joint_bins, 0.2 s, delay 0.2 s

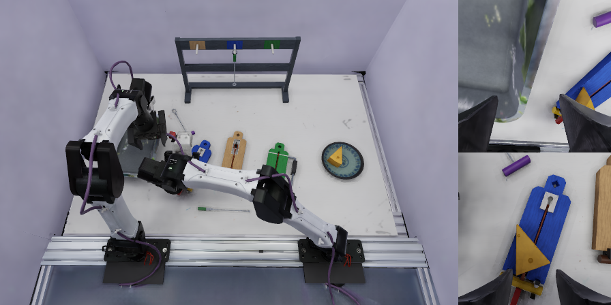R joints 73 139 128 -66 46 70, 239 155 89, 71 -5 -70, -6 -100 2, 53. L joints -3 103 82 -59 -2 -13, 338 280 95, 17 3 -99, 17 -99 0, 73. Camera -148 8 966, 46 1 -89, 0 -100 -1

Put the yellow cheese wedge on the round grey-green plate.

128 129 131 126 128 128 207 128 128 128 128 128 128 220
